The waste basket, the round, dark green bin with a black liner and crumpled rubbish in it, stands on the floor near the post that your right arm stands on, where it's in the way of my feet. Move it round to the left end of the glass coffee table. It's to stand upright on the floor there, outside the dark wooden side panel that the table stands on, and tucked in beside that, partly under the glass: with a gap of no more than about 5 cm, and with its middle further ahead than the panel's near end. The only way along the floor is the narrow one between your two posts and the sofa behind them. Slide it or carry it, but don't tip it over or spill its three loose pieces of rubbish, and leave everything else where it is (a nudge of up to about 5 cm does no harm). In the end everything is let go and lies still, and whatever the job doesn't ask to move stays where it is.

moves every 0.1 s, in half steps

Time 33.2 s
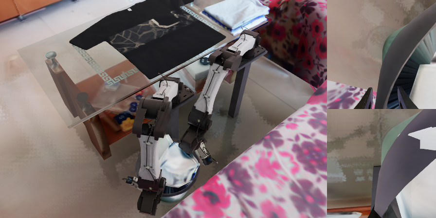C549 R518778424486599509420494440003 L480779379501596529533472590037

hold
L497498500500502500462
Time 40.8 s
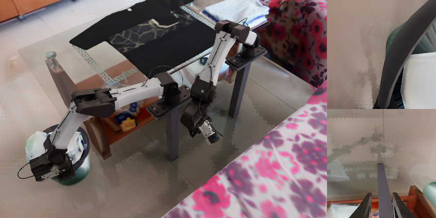C549 R523750427494600498420494440032 L383781401487597521459476588005

L471496533501514511496
L472500531501514511496
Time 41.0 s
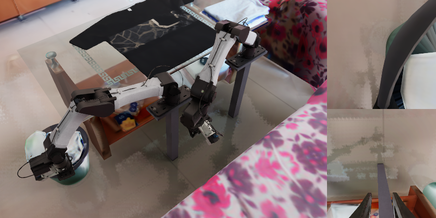C549 R523750427494600498420494440032 L382781402487597520458476588005

L474504533501514511496
L476504529501516511496
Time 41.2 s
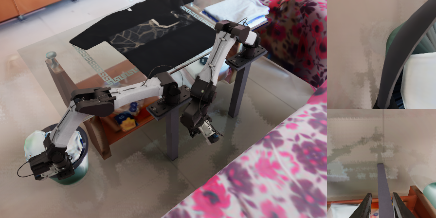C549 R523750427494600498420494440032 L382782403486597520458476588005

L480504528502516510496
L483502525502516510496
